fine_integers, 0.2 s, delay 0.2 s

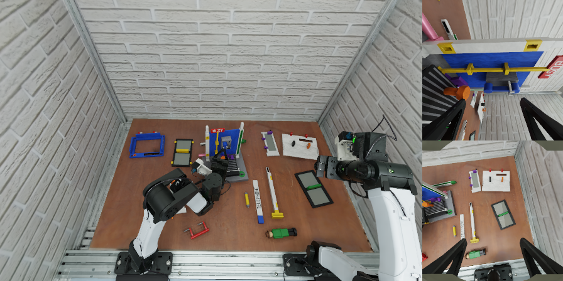R 247 -339 291, 56 -7 -83, -14 -99 -1, 88. L 389 18 133, 97 -23 -3, 2 -3 100, 88. Camera -121 68 897, 62 0 -78, 1 -100 1
24733,-33871,29149,29633,-2122,9085,8825,38888,1771,13331,13482,10405,10460,8833

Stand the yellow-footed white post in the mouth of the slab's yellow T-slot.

24730,-33871,29142,29639,-2125,9068,8786,38089,2010,14733,13036,10382,10510,8840
